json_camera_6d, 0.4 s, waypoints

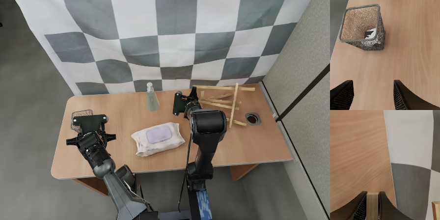R 138 -54 1026, 11 -32 94, 10 -94 -33, 12. L -287 108 784, -32 4 95, 94 -7 32, 45. Camera 913, -3 -52 -85
{"right": {"position": [0.138, -0.054, 1.026], "rotation": [-0.989, -0.129, 0.071, 0.099, -0.939, -0.331], "gripper": 0.012}, "left": {"position": [-0.287, 0.108, 0.784], "rotation": [-0.082, -0.997, 0.012, 0.944, -0.074, 0.322], "gripper": 0.045}}

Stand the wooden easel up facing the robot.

{"right": {"position": [0.129, -0.077, 0.960], "rotation": [-0.954, -0.288, -0.086, 0.299, -0.887, -0.353], "gripper": 0.000}, "left": {"position": [-0.307, 0.124, 0.776], "rotation": [-0.296, -0.955, -0.027, 0.877, -0.283, 0.388], "gripper": 0.044}}
